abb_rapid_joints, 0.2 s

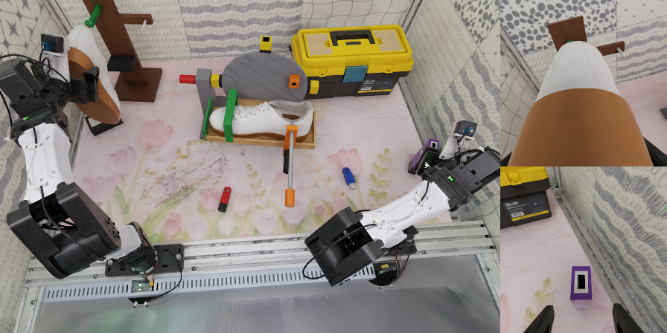R joints -66 33 25 -31 -34 -26, 175 -466 157, 77 -37 -52, -41 -91 3, 57. L joints 28 71 60 -6 33 23, 393 408 310, 96 -11 -26, -17 -96 -21, 78. Camera -192 26 833, 48 -2 -88, -7 -100 -2
T_ROB_R: MoveAbsJ [-66.2,33.3,25.5,-31.2,-34.4,-26.1], vmax, fine, tool0;
T_ROB_R: g_MoveTo 56.5;
T_ROB_L: MoveAbsJ [27.6,71.5,59.8,-5.9,32.5,23.3], vmax, fine, tool0;
T_ROB_L: g_MoveTo 78.1;

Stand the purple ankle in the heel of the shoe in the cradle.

T_ROB_R: MoveAbsJ [-66.1,34.2,24.8,-31.1,-34.0,-25.6], vmax, fine, tool0;
T_ROB_R: g_MoveTo 56.8;
T_ROB_L: MoveAbsJ [28.8,75.8,66.2,-12.1,35.2,17.8], vmax, fine, tool0;
T_ROB_L: g_MoveTo 37.8;
